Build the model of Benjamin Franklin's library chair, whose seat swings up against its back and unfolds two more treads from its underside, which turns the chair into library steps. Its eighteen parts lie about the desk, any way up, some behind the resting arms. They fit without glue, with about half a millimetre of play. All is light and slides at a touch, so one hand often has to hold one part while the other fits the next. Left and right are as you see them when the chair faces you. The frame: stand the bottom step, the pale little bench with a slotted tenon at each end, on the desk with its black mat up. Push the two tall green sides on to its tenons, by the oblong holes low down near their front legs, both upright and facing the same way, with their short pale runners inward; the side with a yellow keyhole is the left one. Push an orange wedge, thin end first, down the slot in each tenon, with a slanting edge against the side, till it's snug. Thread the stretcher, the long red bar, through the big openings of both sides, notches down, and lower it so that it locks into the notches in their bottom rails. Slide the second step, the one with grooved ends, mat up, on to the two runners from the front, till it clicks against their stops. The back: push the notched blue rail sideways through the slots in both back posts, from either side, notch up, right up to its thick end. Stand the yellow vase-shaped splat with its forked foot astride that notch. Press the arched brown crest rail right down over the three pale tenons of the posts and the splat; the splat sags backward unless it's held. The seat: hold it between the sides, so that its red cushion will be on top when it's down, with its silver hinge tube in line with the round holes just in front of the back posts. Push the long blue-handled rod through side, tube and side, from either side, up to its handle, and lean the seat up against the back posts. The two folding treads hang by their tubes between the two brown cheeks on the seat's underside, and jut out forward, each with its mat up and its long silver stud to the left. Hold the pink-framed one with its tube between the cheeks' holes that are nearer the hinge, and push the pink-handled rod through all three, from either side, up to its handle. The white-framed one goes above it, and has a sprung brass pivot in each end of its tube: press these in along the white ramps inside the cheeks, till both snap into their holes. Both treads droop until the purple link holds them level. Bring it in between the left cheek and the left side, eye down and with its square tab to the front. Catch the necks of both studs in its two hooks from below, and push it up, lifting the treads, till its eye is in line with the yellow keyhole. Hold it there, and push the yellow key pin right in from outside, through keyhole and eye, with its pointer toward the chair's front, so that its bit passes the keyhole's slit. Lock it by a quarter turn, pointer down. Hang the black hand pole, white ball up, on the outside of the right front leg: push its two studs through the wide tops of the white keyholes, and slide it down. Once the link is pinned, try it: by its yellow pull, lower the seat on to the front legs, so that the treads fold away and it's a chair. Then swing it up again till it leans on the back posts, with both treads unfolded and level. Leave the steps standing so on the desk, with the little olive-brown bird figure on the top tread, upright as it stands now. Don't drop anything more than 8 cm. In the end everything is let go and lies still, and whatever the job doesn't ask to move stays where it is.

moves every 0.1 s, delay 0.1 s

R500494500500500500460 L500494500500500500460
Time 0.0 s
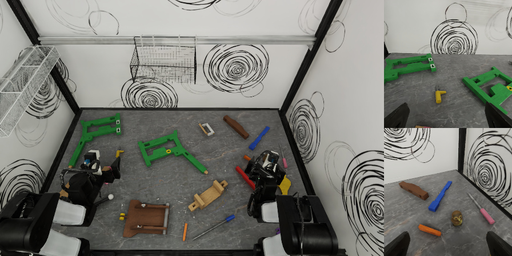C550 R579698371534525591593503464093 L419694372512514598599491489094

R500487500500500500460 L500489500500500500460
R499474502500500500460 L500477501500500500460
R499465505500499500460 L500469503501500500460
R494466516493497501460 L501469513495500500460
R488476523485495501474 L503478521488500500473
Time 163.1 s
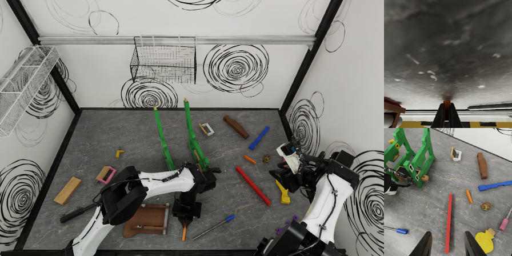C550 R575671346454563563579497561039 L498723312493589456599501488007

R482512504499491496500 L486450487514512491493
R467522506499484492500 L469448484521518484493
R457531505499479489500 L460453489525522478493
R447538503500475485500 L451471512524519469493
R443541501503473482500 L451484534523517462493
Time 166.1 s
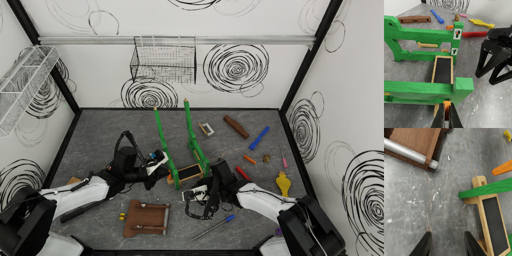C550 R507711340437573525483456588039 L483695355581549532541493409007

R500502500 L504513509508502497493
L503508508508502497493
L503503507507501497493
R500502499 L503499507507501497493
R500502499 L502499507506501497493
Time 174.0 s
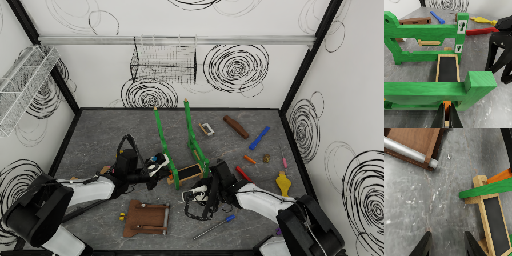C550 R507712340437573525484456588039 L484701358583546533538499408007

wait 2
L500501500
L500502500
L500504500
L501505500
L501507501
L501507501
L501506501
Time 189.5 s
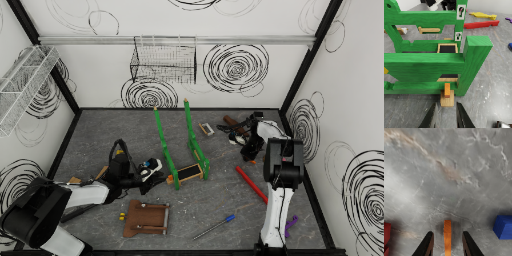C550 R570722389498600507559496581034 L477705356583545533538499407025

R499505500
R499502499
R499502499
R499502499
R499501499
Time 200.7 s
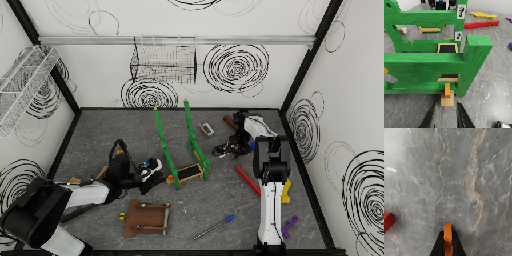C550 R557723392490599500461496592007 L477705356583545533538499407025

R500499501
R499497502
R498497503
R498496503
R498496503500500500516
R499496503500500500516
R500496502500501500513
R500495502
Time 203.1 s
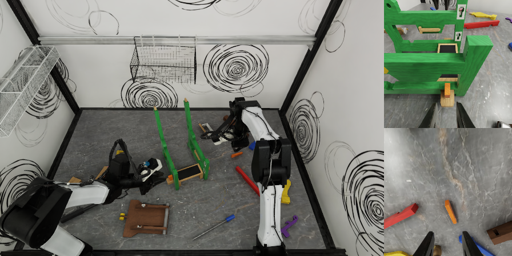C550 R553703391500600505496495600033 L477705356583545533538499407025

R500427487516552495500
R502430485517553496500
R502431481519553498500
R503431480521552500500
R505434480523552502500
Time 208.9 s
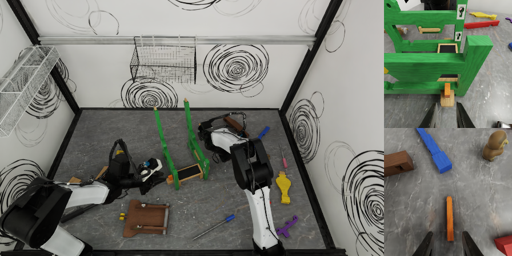C550 R552719395561576523536500407034 L477705356583545533538499407025

R505513499497498499500
R505513499497498499500
R504512498497498499500
R502511497497498499500
R501510496497497499500
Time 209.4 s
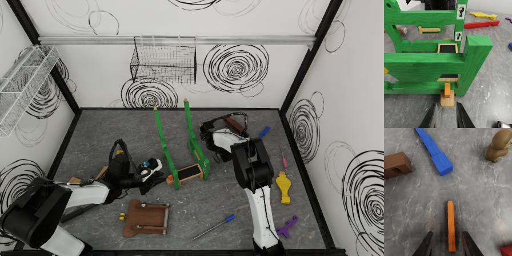C550 R554721396561576523535500406034 L477705356583545533538499407025

R500509496497497499500
R500508496497498499500
R500507497497498499500
R500506497497498499500
R500506497497498499500
R500506497497498499500
R500506497497498499500
R500506497497498499500
R500506497497498499500
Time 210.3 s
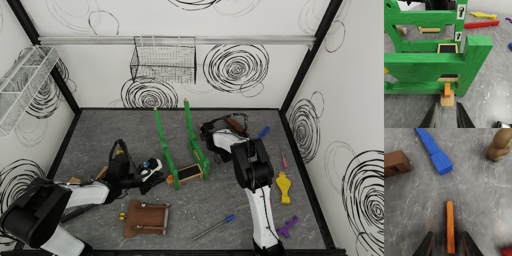C550 R554722396561576523536499407034 L477705356583545533538499407025

R500505497
R500503497
R500502498
R500502498
R499502498
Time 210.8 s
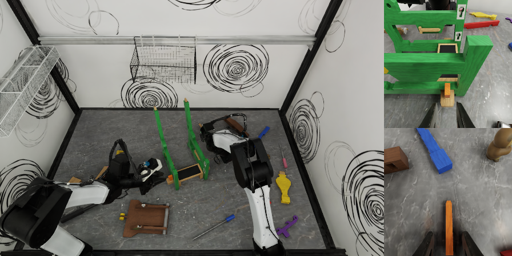C550 R554722395561576522537497407034 L477705356583545533538499407025

R499502498
R499502498
R500502498
R500502498
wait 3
R499500500500500500466
R499500500500500500466
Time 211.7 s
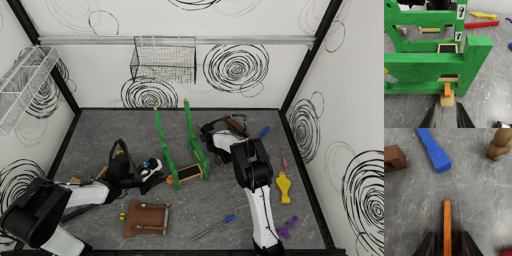C550 R555723395562576522537497407024 L477705356583545533538499407025

R499499501501500500486
R499500500501500500494
R499500500500500500494
R499500500500500500494
hold
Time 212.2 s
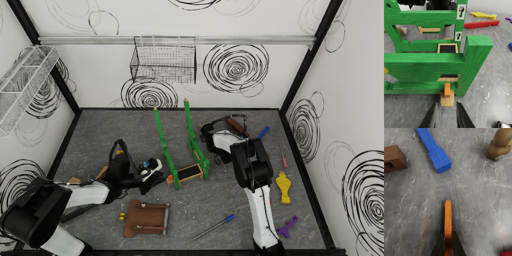C550 R555723395562575522537497407007 L477705356583545533538499407025

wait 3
R499488500 L497493500503501502500
R498477500 L494486500507502503500
R493462496496499509494 L491478500511503505500
R486449495493498518494 L489470502514504506500
R476433485489497531494 L484464500518505508500
R470422476485497540494 L480460497521506511500
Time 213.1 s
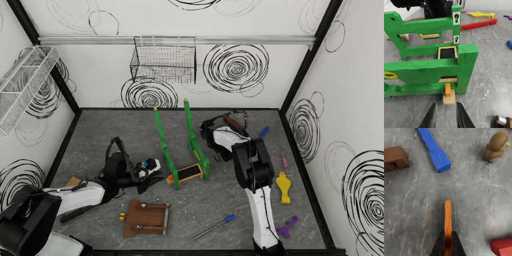C550 R553717394556580518539494408007 L475699355582545535535509407025

R465418461482496546494 L480455496527510515500
R460421449480494548494 L483451496532513518500
R455444443477493548494 L502459514535517519500
R452462444475493548494 L518470528536520520500
R452485455476495546494 L534488541533521518500
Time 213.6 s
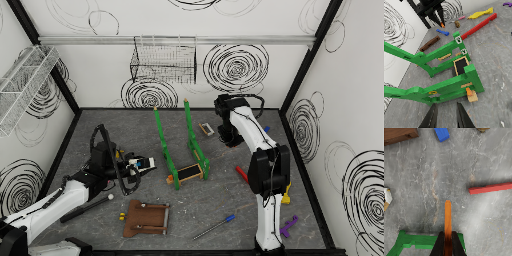C550 R542690385510599504544499410007 L472678358581542541518549415025

R453497466477497543494 L543499544531521516500
R457502477481499538494 L543504540529519512500
R461507484483500534494 L541501538529516509500
R467505488486501530494 L535497532526513506500
R473501490489502526494 L531497528523511504500
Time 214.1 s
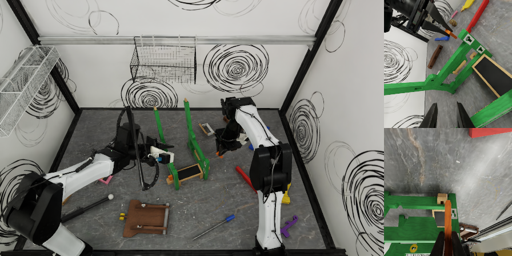C550 R530692376470593480547496412007 L488680373583544534488574434025

R477497493491502523494 L523497521519508503500
R480496495493502521494 L518498516515506502500
R481496496493502519494 L511497510510504501500
R483496496493503518494 L506495508507502500500
R483496497493503518494 L503495506505501500500
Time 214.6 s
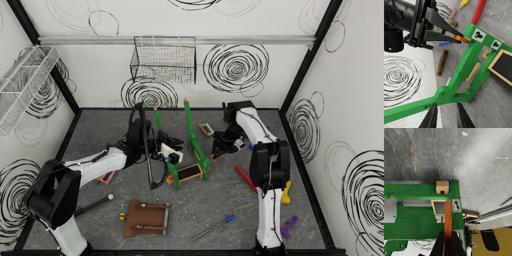C550 R525694375453584473546497411007 L496681379585541533479584449025

R484495497493504518494 L502496504503501500500
R485495498494504519494 L502497504
R485495499494505519494 L502497504
R486500500495504517494 L502498503
R486505501496504515494 L502499503
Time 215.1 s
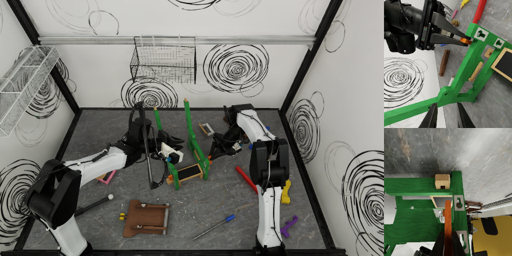C550 R522696374441575469544497410007 L496681380585540534479585452025

R487508501497503512494 L502499502
R489508501498503510494 L502499502
R491502503500503509494 L502499502
R491497502500502508494 L502499503
R492493502500502508494 L502499503
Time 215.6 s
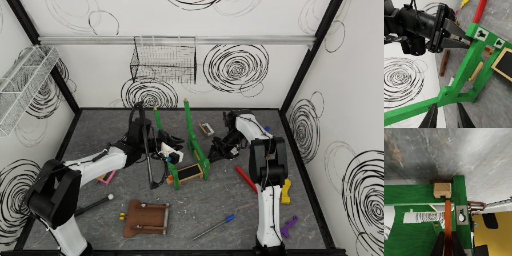C550 R521701374437571468543497410007 L496680380585540534479585452025

R492492501499502508494 L501499502
R492492501499502507494 L501499502
R493492500499502507494
R493492500499502507494 L501499501
R493492500498502507494
R493492500498502507494 L501499502
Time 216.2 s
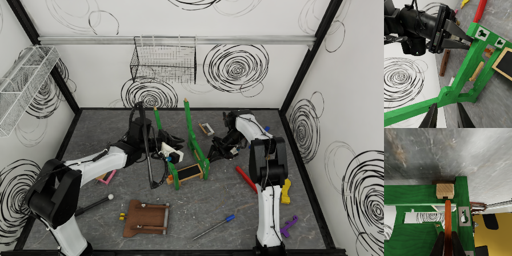C550 R521702374437571468543498410007 L496680380585540534479585452025

R493492500498502507494 L501499502
R493492500498502507494
R493491500498502507494
R493491500498502507494
R494492500499502506494
R495492500499502506494
R495492500499502505494
R495493499499502505494
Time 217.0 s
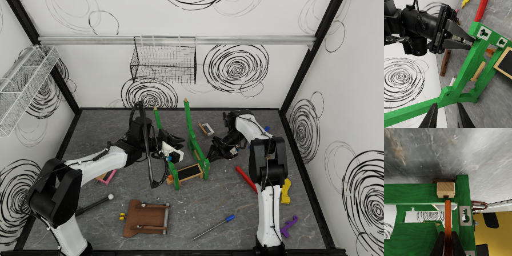C550 R520701374435569468542498409007 L497680381585540534479585452025

R495493499499502505494
R495493500499502505494
R495492500499502505494
R495492500499502505494
R495492500499501505494
R496492500499502505494
R496492500499502505494
R495492500499502505494
R496492500499502505494
R496492500499502505494
R496492500499501505494
R496492500499501505494
R496492500499502505494
R495492500499502505494
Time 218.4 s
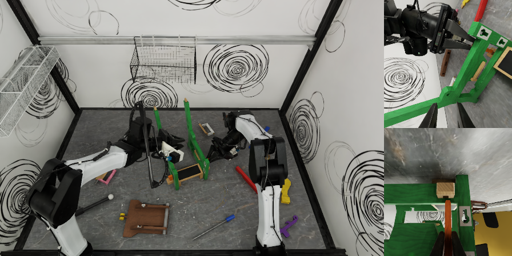C550 R520702374435569468543498410007 L497680381585540534479585452025

R495492501499502505494
R496492501499502505494
R496491501499502505494
R496492501499502505494
R495492501499502505494
R495492501499502505494
R496492501499502505494
R496492501499502505494
R496492501499502505494
R496492501499502505494
R496492501499502505494
R496492500499502504494
R497494500
R498495500
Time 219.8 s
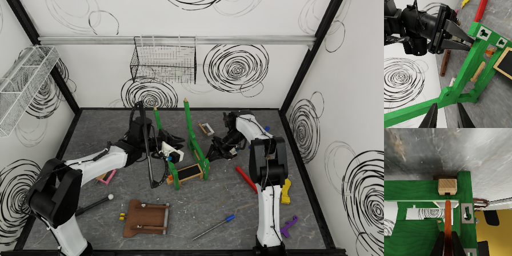C550 R519701374433567469541499409007 L497680381585540534479585452025

R499496499
R499497499
R499497499
R500497499
R500497499
R500497499
R500497499
R500497499
R500497499
R499497499
R499497499
R500498500
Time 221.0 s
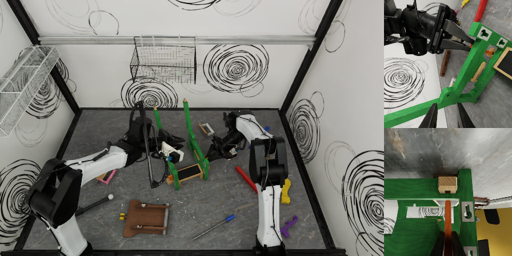C550 R519700374432566469541499409007 L497680381585540534479585452025

R500498500
R500498500
R501498501
R502498501500501499494
R501499501
R501499501
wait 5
R500498501
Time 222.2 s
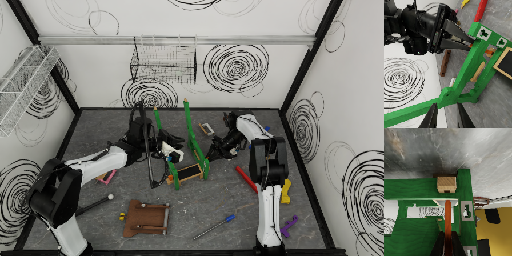C550 R519700374432566469540498409007 L497680381585540534479585452025

hold
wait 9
R501501501
R501502501
R501502501
R501502501
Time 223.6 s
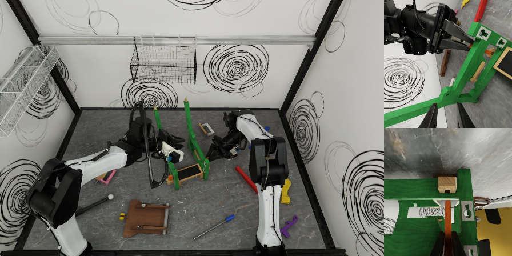C550 R519700375432566469540498408007 L497680381585540534479585452025

R501502501
R501502501
R500502501
R500502501
R500502501
R501502501
R500502501
R500502501
R501502501
R500502501
R500502501
R500502501
R501502501
R501502501
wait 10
R499503499
R499505499
R499507499
R499509498
R499510497
R499512496
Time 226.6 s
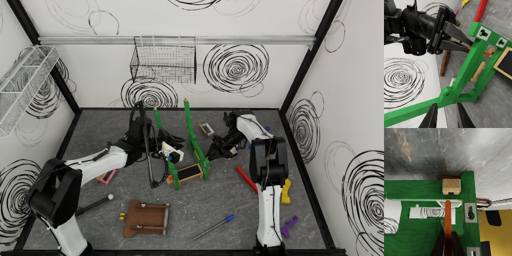C550 R520701376432567471540500408007 L497680381585540534479585452025

R499512496
R499513496
R499514496
R499515495
R499517495497500500494
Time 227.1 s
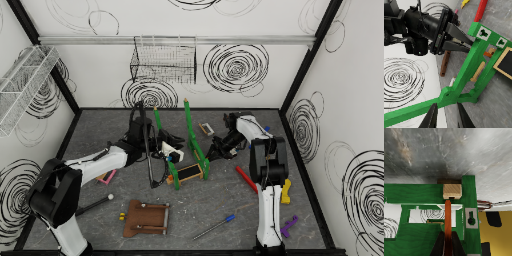C550 R520702376432567471540501408007 L497680381585540534479585452025

R498518495497500500494
R498517496497500500494
R498520496
R498523496
R498524496
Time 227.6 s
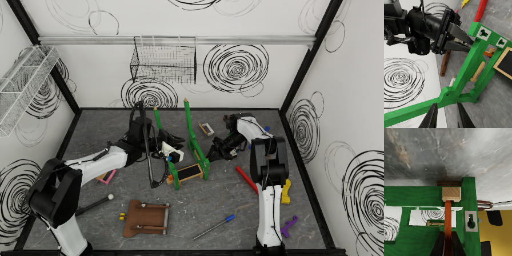C550 R520703376430565472539501408007 L497680381585540534479585452025

R499527496498499497494
R499530496498498496494
R500531494497498495494
R500534494497497494494
R501536493497497493494
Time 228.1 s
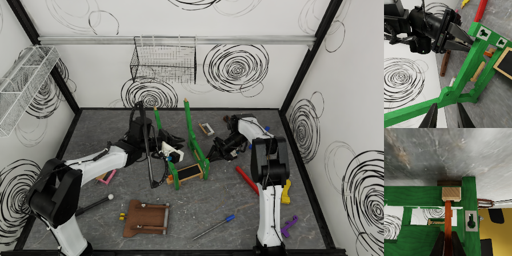C550 R520703376428564472537501407007 L497680381585540534479585452025

R500500500500500500494
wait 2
R498502500
R497503498501498498494
R497503497500498498494
R499503497500498497494
R498503495500497496494
R497503494500497495494
R497503493499496495494
R497503494499497496494
R497503495499497496494
R497504495498498497494
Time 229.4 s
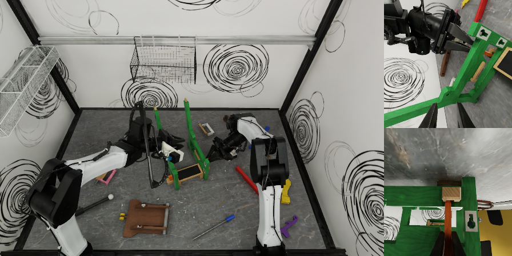C550 R520703376430565472538501408007 L497680381585540534479585452025

R497504495498498497494
R498505495498499498494
R498505495498499498494
R498506495498499498494
R498506495498499498494
R498506495498499498494
R498507495498499498494
R498507495498499498494
R498507495
R498509495
R497512495
R497515495
R497518495
R497519495
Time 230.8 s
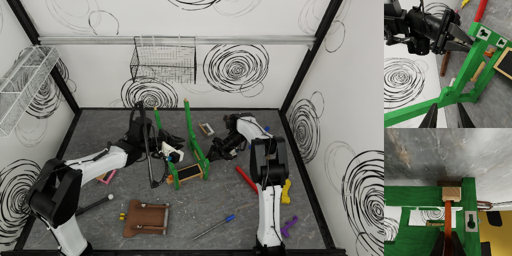C550 R520703376431566472539502408007 L497680381585540534479585452025

R497522495
R497525495497499498494
R497526494497499498494
R498529493497498497494
R500532493496498496494
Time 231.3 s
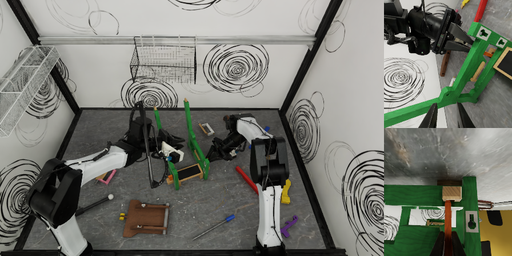C550 R519703375429565472539502408007 L497680381585540534479585452025

R500500500500500500494
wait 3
R501502499500499499494
R501502498499499498494
R502502496498499497494
R502502495497499497494
R502503496497499497494
R501503497497499497494
R501503497497499497494
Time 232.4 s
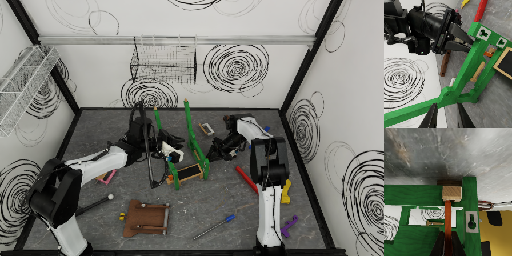C550 R519703375430566472539503408007 L497680381585540534479585452025

R501504497496500498494
R501505497496500499494
R501505497496500499494
R501505497496500499494
R501506497496500499494
R501506496496500499494
R501506496496500499494
R501506496496500499494
R501507496496500499494
R501509496496500500494
R500511496496500500494
R500514496496500500494
R501518496496500499494
R500519496496500499494
R500522496496500499494
R500525496496500499494
R500526495496500499494
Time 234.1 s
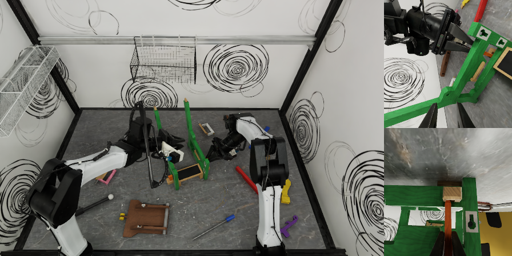C550 R519703376431567472540502408007 L497680381585540534479585452025

R500529495496500499494
R500531494496499497494
R501533493496498496494
R501536493496498494494
R502538492496497493494
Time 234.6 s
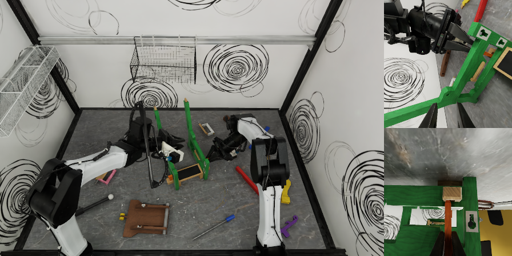C550 R520703376429565473538503408007 L497680381585540534479585452025

R500500500500500500494
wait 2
R500502501
R500502500
R500502498499499499494
R500502497499499498494
R500502495498499497494
R500503494498498497494
R500503493497498496494
R499503494497498496494
R499504495497499497494
R499504495497499498494
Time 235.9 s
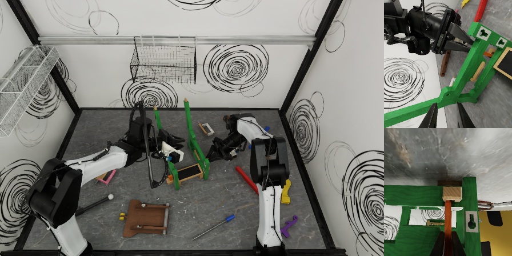C550 R519703376430566472539502408007 L497680381585540534479585452025

R499504495496500498494
R499505496496500498494
R499505496496500499494
R499505496496500499494
R499505496496500499494
R499506496496500499494
R499506495496500499494
R499506495496500499494
R499507495496500499494
R499509495496500499494
R499512495496500499494
R499515495496500499494
R499518495496500499494
R499519495496500499494
R498522495496500499494
R498525495496500499494
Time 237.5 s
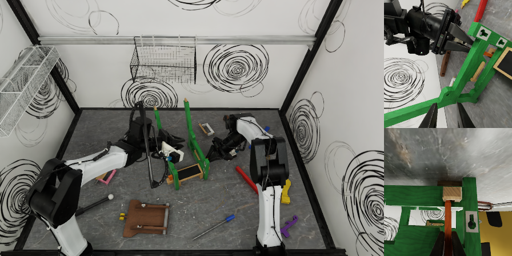C550 R519703376430566472539502408007 L497680381585540534479585452025

R498526495496500499494
R499529493496499497494
R499532493496498496494
R500500500500500500494
hold
